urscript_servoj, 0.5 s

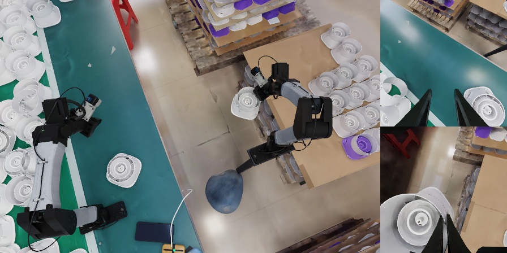R joints -21 82 37 -23 -17 -33, 286 -453 325, 44 15 -89, 28 -96 -3, 8. L joints -14 86 80 -55 17 37, 345 266 509, 40 -39 -83, -80 -59 -10, 43. Camera -83 36 1374, 29 -11 -95, -37 -93 0
servoj([-0.3621, 1.4366, 0.6445, -0.3960, -0.2982, -0.5735]) # right
rq_move(232) # right
servoj([-0.2441, 1.4936, 1.4008, -0.9553, 0.2895, 0.6449]) # left
rq_move(136) # left

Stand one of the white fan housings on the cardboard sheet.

servoj([-0.5497, 1.5932, 0.7291, -0.2946, -0.2982, -0.5644]) # right
rq_move(255) # right
servoj([-0.0421, 1.4345, 1.3082, -0.9661, 0.3186, 0.7004]) # left
rq_move(137) # left
